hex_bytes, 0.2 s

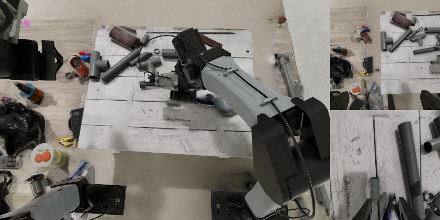R 5 665 258, -35 93 8, 6 -7 100, 37. L -272 408 232, 4 88 48, 100 -1 -7, 92. Camera 727, -3 96 29, 100 4 0

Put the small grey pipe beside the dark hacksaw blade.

7DA7EA86181180F80095E800800800800800800000
